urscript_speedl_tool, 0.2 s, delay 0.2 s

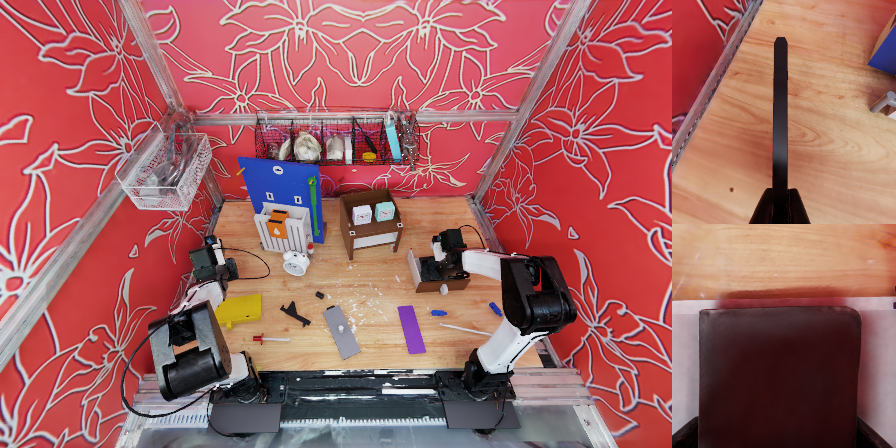R 345 845 506, -2 93 36, 100 0 5, 86. L -378 761 487, -24 67 71, 95 1 30, 8. Camera 862, -1 75 66, 100 1 0

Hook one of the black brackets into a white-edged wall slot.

speedl(in_tool([0.000, 0.000, 0.000, 0.00, 0.00, 0.00]), a=5) # right
rq_move(20) # right
speedl(in_tool([0.059, 0.065, -0.077, -0.18, -0.31, 0.18]), a=5) # left
rq_move(255) # left
